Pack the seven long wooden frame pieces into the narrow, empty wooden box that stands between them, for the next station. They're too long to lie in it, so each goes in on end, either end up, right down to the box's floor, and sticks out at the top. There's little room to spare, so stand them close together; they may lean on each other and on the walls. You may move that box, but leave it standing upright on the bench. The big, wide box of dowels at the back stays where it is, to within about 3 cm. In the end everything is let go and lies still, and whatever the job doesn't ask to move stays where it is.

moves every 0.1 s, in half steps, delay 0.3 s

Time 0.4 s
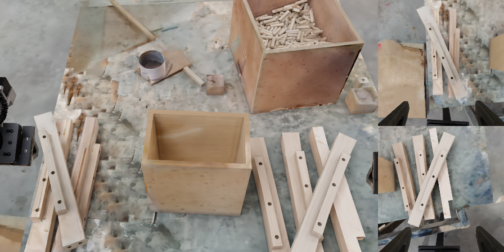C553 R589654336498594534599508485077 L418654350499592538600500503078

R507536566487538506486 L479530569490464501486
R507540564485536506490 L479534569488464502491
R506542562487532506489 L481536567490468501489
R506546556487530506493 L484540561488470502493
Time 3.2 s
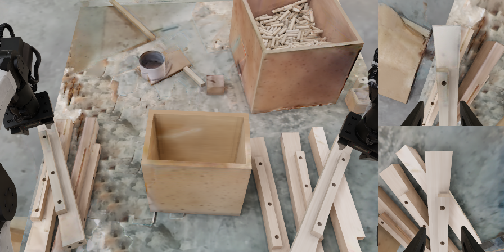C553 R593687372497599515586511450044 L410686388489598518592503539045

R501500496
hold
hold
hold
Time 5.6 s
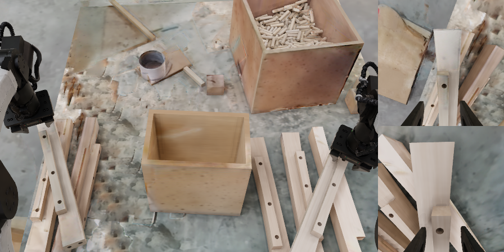C553 R593700372498599512586508449044 L409686389488598519592504540045

R498512498
R497512496
R497512496
R497508496
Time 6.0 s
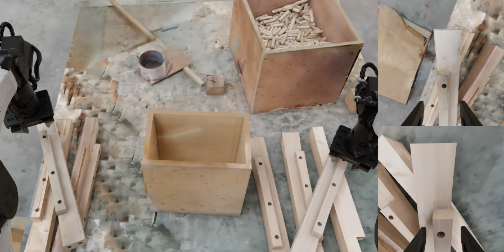C553 R593700372498599513586508449044 L409686389488598519592504540045

hold
R500496502
R500496502
R500496502
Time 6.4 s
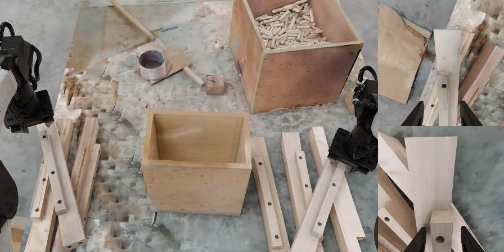C553 R593702372498599512585508449044 L409686389488598519592504540045

R500496502
R500496500
R500496500
hold
R500496500
hold
R500496500500500500460
R500496500500500500460
R500496498498500500478
R500496498498500500481
R500496498498500500481
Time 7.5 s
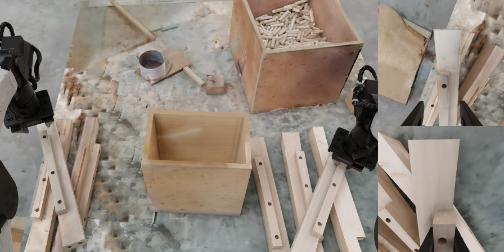C553 R593702372498599513586508449020 L409686389488598519592504540045

R502496500500500500481
R502484500
R502472500
R500434500502498498490
R496400499506498497490
R482368488516496496490
R470358472522494495490
R458352455531492492490
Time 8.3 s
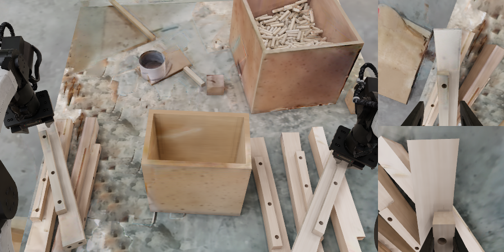C553 R593696374500599515586507449020 L409686388488598518592504540045

R453346454541492488490
R456358456546494486490
R459370469550494485490
R463376483554496484490
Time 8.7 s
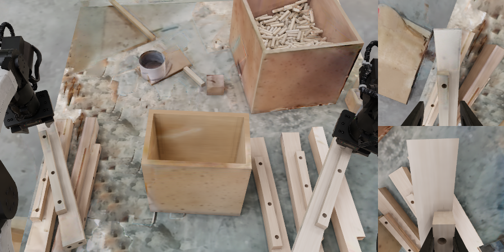C553 R588677369504596527588509454020 L409686388488598518592504540045

R467374492558496484490
R467366494560496484490
R467358496565496485490
R467354496567498485490
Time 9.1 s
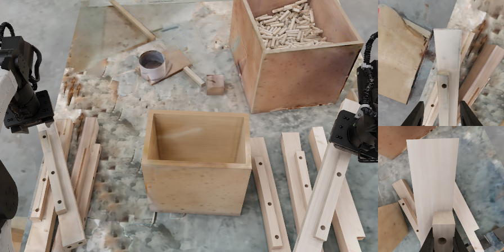C553 R580661361510588546591510461020 L409686388488598518592504540045

R469352496567498485490
R469348496569498485490
R471344496571498484490
R471340494573498484490
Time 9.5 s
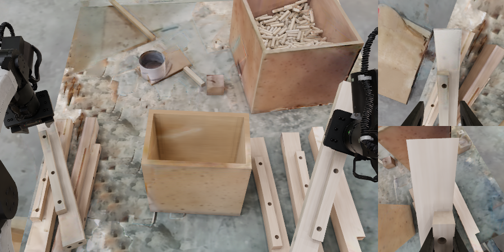C553 R573646357513577563594511468020 L409686388488598518592504540045

R471334494573498486490
R473328492575498486490
R472324490577498485490
R474320485577500485490
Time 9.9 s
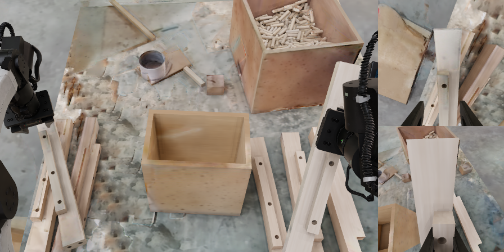C553 R566631353514559579596510475020 L409686388488598518592504540045

R489352491563502491490
R490348487564504493490
R487340482566502493490
R476324471574500492490
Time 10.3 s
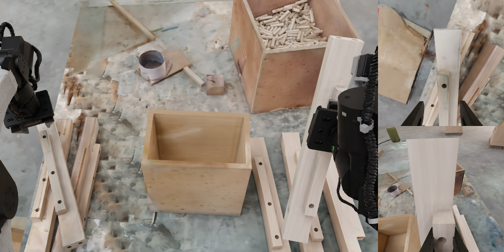C553 R557613349512535593599505485020 L409686388488598518592504540045

R486346474564500499490
R496346470563502502490
R500344468563502502490
R500356468557502502490
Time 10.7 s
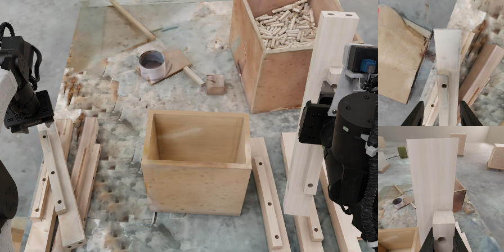C553 R550601347510516598600499490020 L409686388488598518592504540045

R500370468553500505490
R512392470544502510490
R519410473536502511490
R519422475530502512490
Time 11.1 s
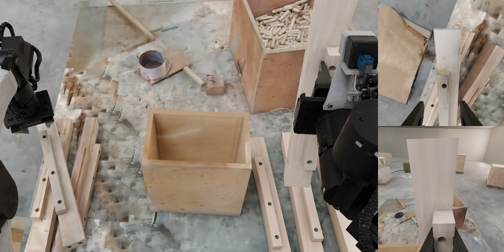C553 R548592346509502600599495491020 L409686388488598518592504540045

R517430475528500512490
R517430475528500514490
R515430476528500514490
R515436478526500515490
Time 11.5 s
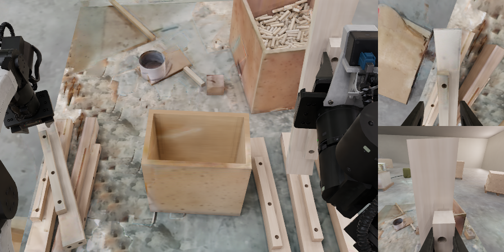C553 R547588346510496599599494490020 L409686388488598518592504540045

R512446482522500513490
R507460489518498512490
R501472496511498509490
R500482500507498507490
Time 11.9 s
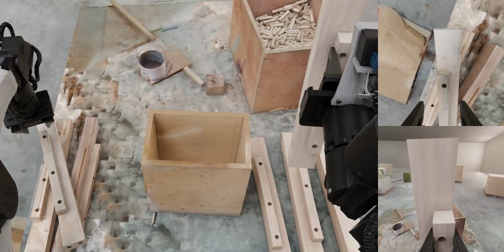C553 R549583343510490599599497489020 L409686388488598518592504540045

R498490502
R498494502
R496496503
R496498503
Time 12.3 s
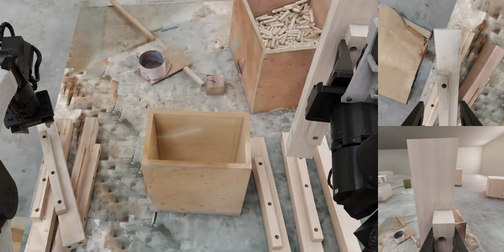C553 R550580342511485598599501489020 L409686388488598518592504540045

R496498503
hold
R496498503
R496498503
R496500503
R494502503
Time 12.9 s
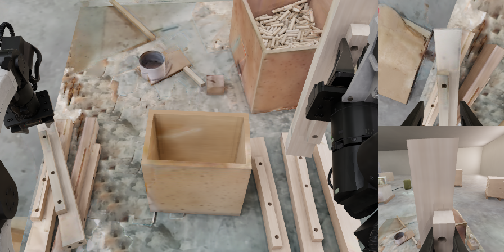C553 R550579342511485598599501489020 L409686388488598518592504540045

R495506505
R495506505
R498504502
R498504500
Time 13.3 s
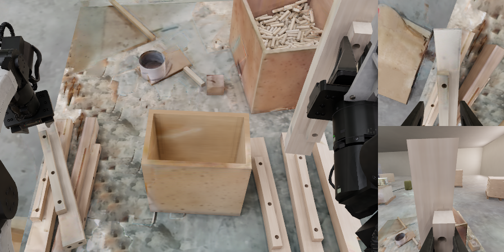C553 R550579342511484598599502489020 L409686388488598518592504540045

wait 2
R495502507
R487502512
R468502531
R451502543
R440498551 L500508500
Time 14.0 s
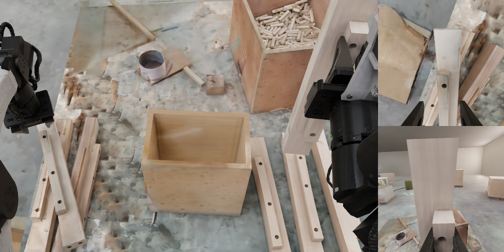C553 R549579343510485598599502490020 L409686388488598518592504540045

R440496551 L502516500
R448488547503506506490 L502536500500500498500
R453482543505508507490 L503552506
R455478542505508507490 L502556512
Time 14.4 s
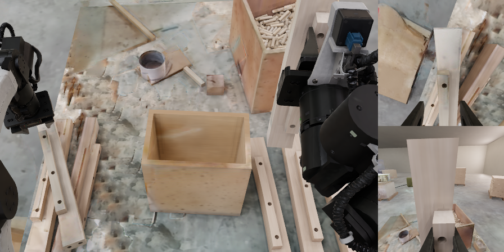C553 R540581351508488599600499492020 L409687388488598517592504540045

R455482542505508507490 L501552520508500501500
R457492542505508507490 L500534526512500500500
R461502538503508506490 L500520528512500500500
R473506526503508506490 L500512526512500500500
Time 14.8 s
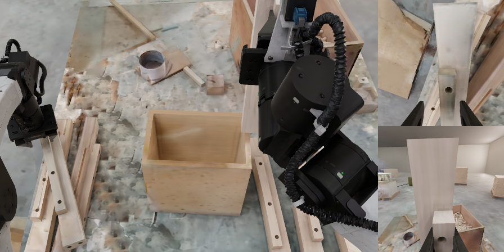C553 R529581360507488599600500493020 L410696384489599512592506539045

R488514514503508506490 L501504522510500501500
R501514504505508505490 L500502518508500501500
R506516499505508507490 L500498518508500501500
R502526500503508504490 L500498516506500499500
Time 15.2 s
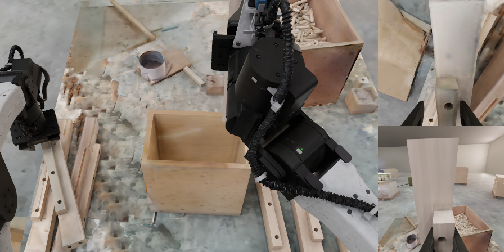C553 R521584368507489599600500493020 L410700385489598514592505539045

R502528500500506502490 L500498514
R505518495501506504490 L502500512
R509514493503506504490 L501500510
R511514490503506504490 L501500508
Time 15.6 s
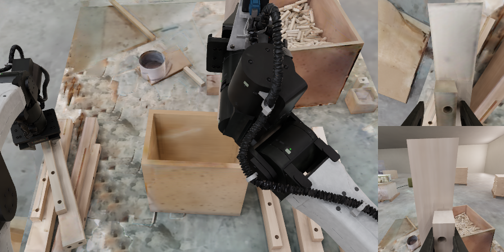C553 R520587369508488599600501492020 L410700386489598515592505540045

R511518490503506504490 L501500504
R513512488503506504490
R516500484503506506490
R518490481505506505490
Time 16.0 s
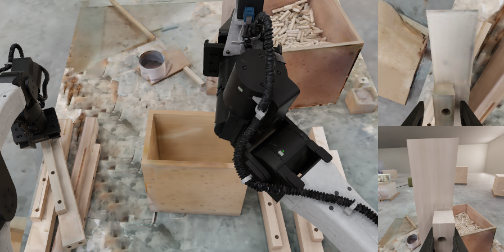C553 R519589370508488599600501492020 L410700387489598517592504540045

R520488481505506505490
R520488481505506505490
R518490481503506506490
R518488483503506504490
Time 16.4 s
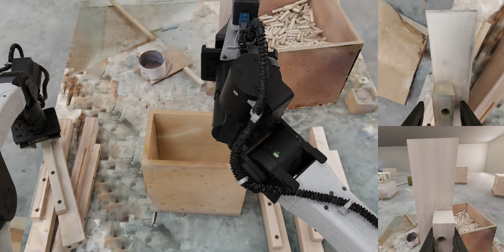C553 R519591370508488599600500492020 L410700387489598517592504540045

R516486486503504504490
R513488490
R507494495
hold
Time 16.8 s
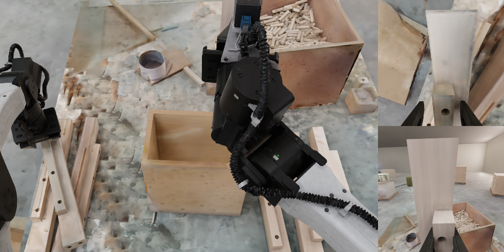C553 R520591369510488599599502490020 L410700387489598517592504540045

R495510505
R493510505
R493510505
R495508505
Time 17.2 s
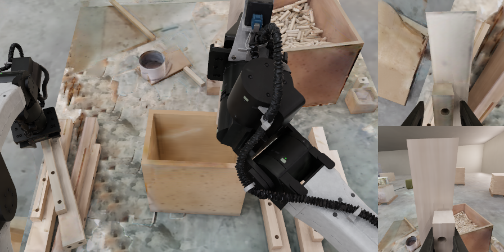C553 R522589367512486598599504489020 L410700387489598517592504540045

R495508505
R495508505
R495508505
R495508505
R495518505 L500502500500500500460
R495528505 L500502500500500500460
R495546505 L500488500500500500478
R500548500 L500476498498500500482
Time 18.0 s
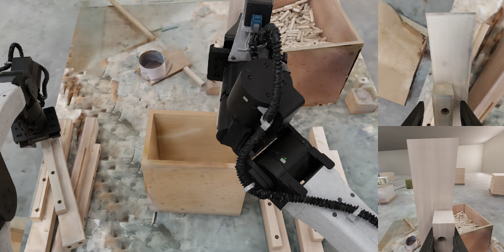C553 R522589367512487598599504489020 L410700387489598517592504540022

R505540495507498505490 L501446496502500502482
R511526490511498509490 L503422492502502502482
R516506486516498512490 L507418481500502502490
R518496483518498514490 L516408468506504501490
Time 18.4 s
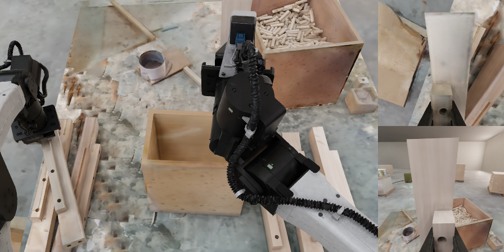C553 R519602370511492599599497489020 L410698389489598519592502540019

R516496484518498514490 L523404459512506502490
R514502486516498514490 L527390450519506504490
R513490488514498512490 L522400455519506504490
R515496490514498510490 L522404453523506505490
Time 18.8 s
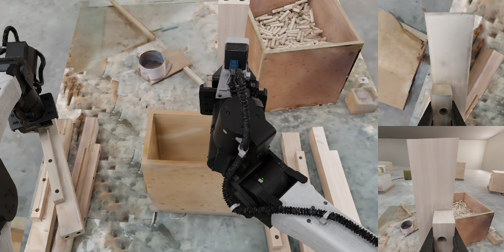C553 R519614370511492599599497489020 L411688390489597524592501538019

R515500492514498510490 L524414452527506506490
R515512494514498510490 L526418452529506506490
R516518498511498509490 L530400466539506507490
R520520499512498511490 L527388476547506508490
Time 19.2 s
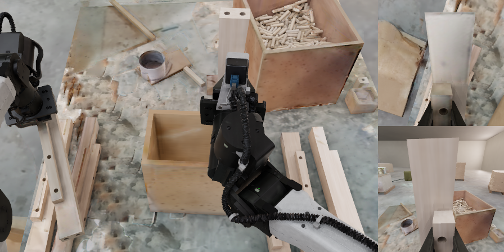C553 R520620369511491599599498489020 L416675384489594533594498535019

R523520503512498511490 L524392481549506507490
R523522505512500511490 L523394479550504509490
R521526507512500511490 L524394481550504509490
R519530509511500509490 L522394485549504507490
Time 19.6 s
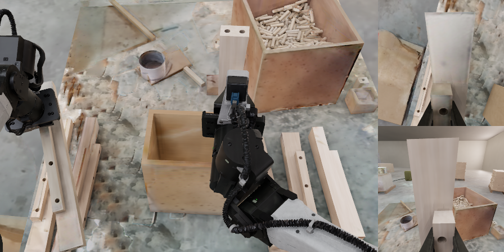C553 R521629369510491599599498490020 L422664377490588547596495529019

R516540512509500507490 L522390487553504507490
R510550513506500503490 L520386485555502507490
R506556513 L520386485555502507490
R502552514 L522380487557502504490
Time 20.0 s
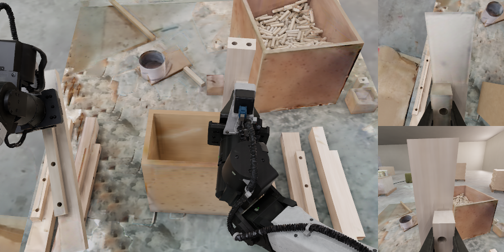C553 R523633369510489599599501490020 L427654373491580559597494524019

R504544512 L520376487559502504490
R506534511 L519378489557500504490
R505528509 L520374487559500504490
R503524510 L520370487561500504490
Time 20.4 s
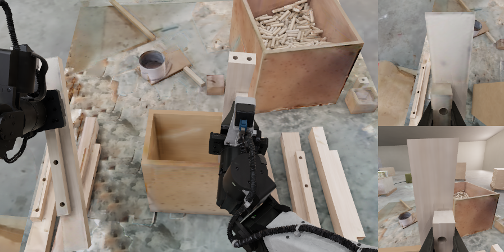C553 R524642369510489599599502490020 L433642368492569572598493517019

R503520510 L516370486561500504490
R503514510 L516364484563500502490
R503510510 L516360482565500501490
R503508508 L516360482565500501490
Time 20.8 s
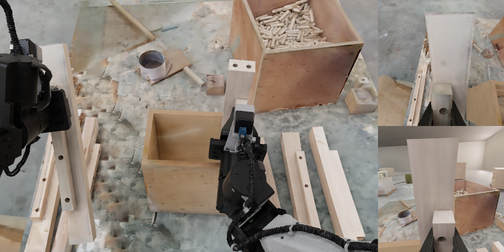C553 R524646369511488599599503490020 L440630363496554584599493510019

R497508506502500500531 L515358480567500501490
R490510503502500500531 L513352478568498499490
R484510502500500498525 L511352476566498497490
R484524504493500493500 L510346472568498495490
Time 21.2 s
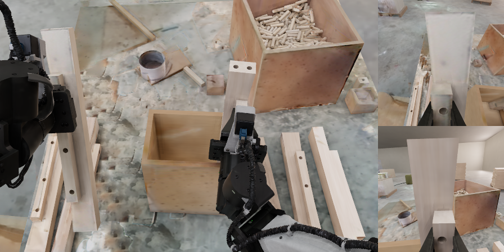C553 R524646369511487599599504490025 L446619359500539592600495503019

R485534508488500489500 L508342469570498492490
R485538510488502487500 L505342465567496491490
R484536500488502487500 L505340461569496491490
R483532490486502486500 L503338459569496489490
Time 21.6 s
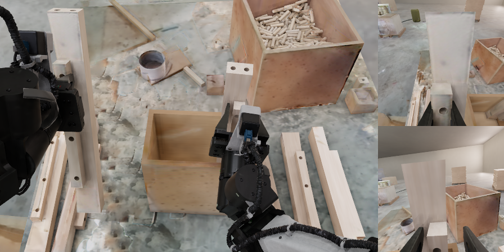C553 R525643368511482598599510490050 L452609357504524597600498496019

R484534488486502486500 L493352461563496485490
R487528465484504486500 L483366462556494484490
R492520443484506486500 L477380463550494483490
R507516432480504487500 L473398467542494482490
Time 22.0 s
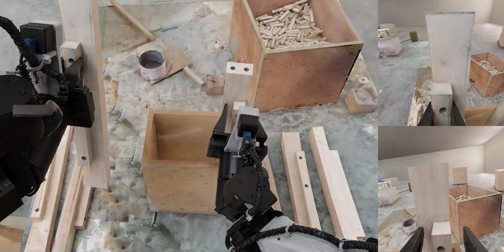C553 R523642367509481598599510492050 L460595353510503599599504490019

R522512438476506487500 L470412472534494481490
R550530465459506483500 L466424474530494480490
R563552485447504481500 L466428474528494480490
R572576496433502481500 L468428474528494480490
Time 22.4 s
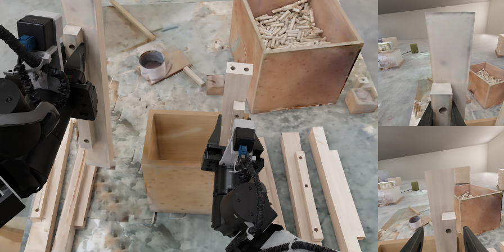C553 R521638357507481598599511495050 L461589352511494599599506490019

R577590504427498480500 L468428474528494480490
R573594504421494481500 L470432476528496480490
R572588498419490485500 L477442481524496481490
R573588490419490487500 L488456489518498485490
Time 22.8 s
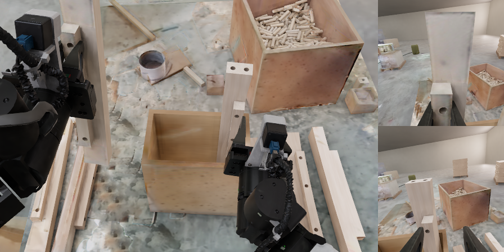C553 R534636355510497599599511491050 L459587351509492599599506491019

R574590484418488489500 L500472498513500488490
R570594482418488491500 L506486503507502493490
R566594481418488493500 L508492503503502495490
R554598484421488497496 L508498503
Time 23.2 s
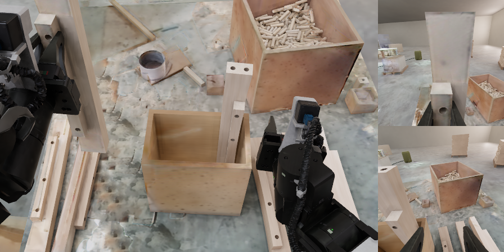C553 R547639357508524597599506490050 L455581348505482598600500494019

R545608492419488497500 L509500505
R536624501417488497500 L507504505
R533624504417488497500 L505506505
R529620506419488497500 L505504503
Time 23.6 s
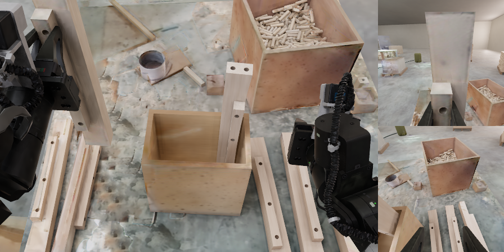C553 R557642359505545589600505491048 L456579348506480598600498494019

R527616504421488497500
R527614502421488497500
R526612500421488497500
R528610496421488499500
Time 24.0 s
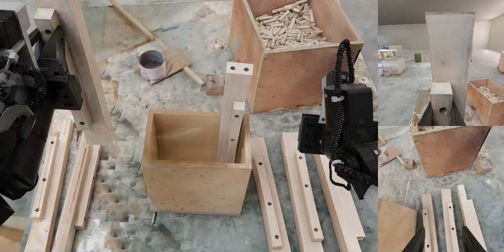C553 R563656368502572569600505493047 L456580348506480598600498494019

R529610492421488499500
R528614482425490498500
R525616476429490498500
R518620467437492498500
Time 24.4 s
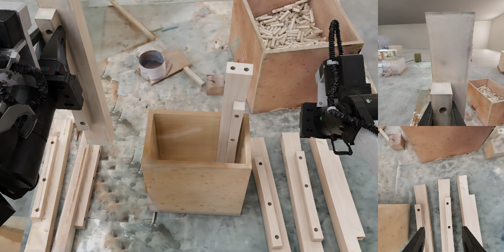C553 R567666377499586552600504495047 L456580348506480598600498494019

R513612466445494499500
R511590460455494498500
R511576462464496499500
R509566464469496498500
